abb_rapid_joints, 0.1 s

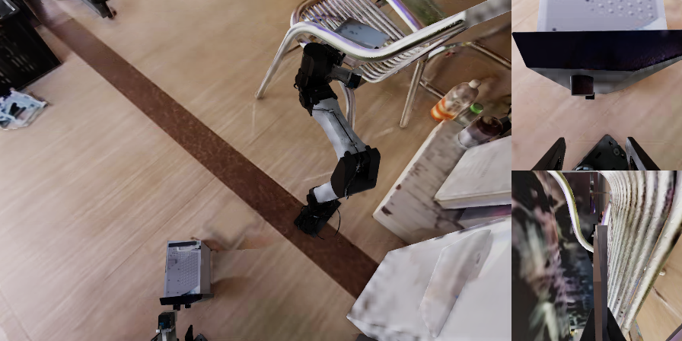R joints -31 77 73 3 64 90, 229 -654 416, -8 -100 -1, -1 1 -100, 8. L joints -84 24 43 -81 -21 -35, 71 244 161, 40 -40 -82, -70 -71 1, 58. Camera -18 32 971, 29 -32 -90, -74 -67 0
T_ROB_R: MoveAbsJ [-30.6,76.9,73.0,3.1,64.0,90.2], vmax, fine, tool0;
T_ROB_R: g_MoveTo 8.4;
T_ROB_L: MoveAbsJ [-83.8,24.1,43.1,-80.5,-20.9,-34.5], vmax, fine, tool0;
T_ROB_L: g_MoveTo 57.8;

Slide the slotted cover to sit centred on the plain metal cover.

T_ROB_R: MoveAbsJ [-31.2,78.0,74.2,0.3,63.4,92.4], vmax, fine, tool0;
T_ROB_R: g_MoveTo 0.0;
T_ROB_L: g_MoveTo 58.5;
